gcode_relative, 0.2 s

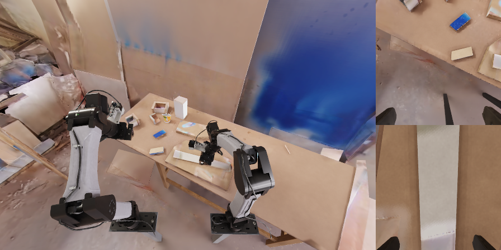R 306 -97 72, 8 35 -93, 97 -25 -1, 76. L 282 275 312, 47 0 -88, -3 -100 -2, 92. Camera -129 -34 835, 66 2 -75, 2 -100 -1

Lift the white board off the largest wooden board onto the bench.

T1 G91 G1 X-1.1 Y2.3 Z-10.9 A-0.1 B0.2 C0.0 S76.0
